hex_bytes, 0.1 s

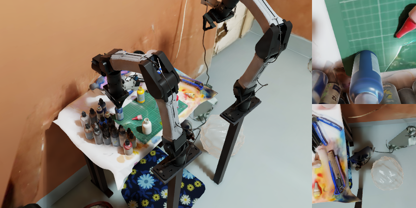R 248 716 1132, -30 90 33, 74 0 67, 92. L -165 921 840, -1 100 0, 62 0 -78, 26. Camera 1018, 0 74 67, 100 0 0

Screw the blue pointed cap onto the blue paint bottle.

8008008008008008000008008097FD7F880B7FF948
